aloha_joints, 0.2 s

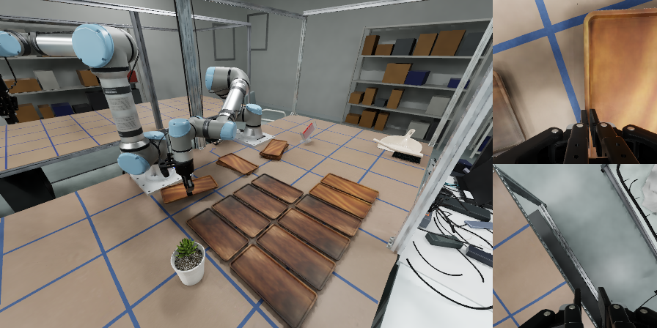R joints -49 -89 88 -89 -89 -19, -286 -799 349, 0 -1 -100, -86 50 -1, 22. L joints -149 -140 -62 -67 90 49, 301 -376 53, 0 0 -100, -96 28 0, 6. Camera 958 -691 592, -61 62 -50, 72 70 0
[-2.594, -2.445, -1.080, -1.163, 1.562, 0.853, 0.07, -0.857, -1.550, 1.544, -1.557, -1.546, -0.325, 0.25]

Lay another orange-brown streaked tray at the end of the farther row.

[-2.581, -2.445, -1.082, -1.160, 1.562, 0.844, 0.00, -0.857, -1.550, 1.544, -1.557, -1.546, -0.325, 0.25]
